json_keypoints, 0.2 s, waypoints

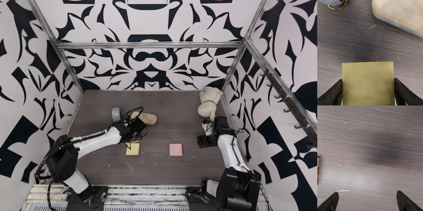R 255 -338 95, 32 6 -95, 17 -99 -1, 89. L 295 106 88, 46 12 -88, 23 -97 -1, 75. Camera -118 -66 901, 62 1 -78, 1 -100 0
{"right": {"points": [217.4, -345.2, 209.0, 246.1, -284.1, 95.9, 264.5, -391.4, 94.9]}, "left": {"points": [239.4, 91.6, 193.5, 305.7, 59.5, 87.5, 283.8, 152.3, 88.5]}}

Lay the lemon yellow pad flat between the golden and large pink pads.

{"right": {"points": [217.6, -345.3, 209.2, 246.1, -283.7, 96.0, 264.7, -391.9, 95.1]}, "left": {"points": [228.5, 60.6, 189.2, 291.6, 46.4, 84.4, 280.6, 100.4, 84.9]}}
